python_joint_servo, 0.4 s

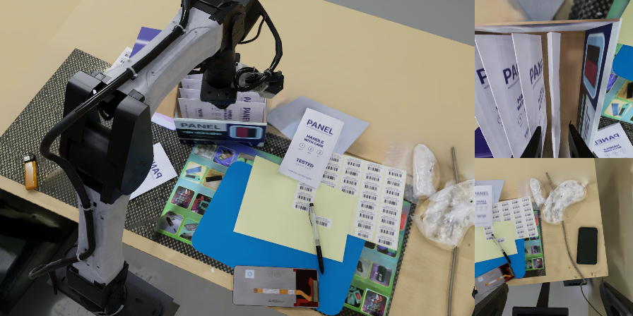R joints -13 77 99 -85 -6 -12, 274 -271 307, 47 1 -88, 2 -100 0, 92. L joints 0 122 108 -74 0 65, 422 232 101, 5 1 -100, -90 -43 -4, 24. Camera 69 -6 780, 35 20 -92, 50 -87 0
right.servo_j([-0.224, 1.346, 1.731, -1.480, -0.107, -0.207])
right.gripper.move(0.092)
left.servo_j([-0.002, 2.125, 1.889, -1.298, 0.004, 1.137])
left.gripper.move(0.024)

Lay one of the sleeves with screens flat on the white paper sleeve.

left.servo_j([-0.005, 2.160, 1.885, -1.296, -0.001, 1.134])
left.gripper.move(0.022)
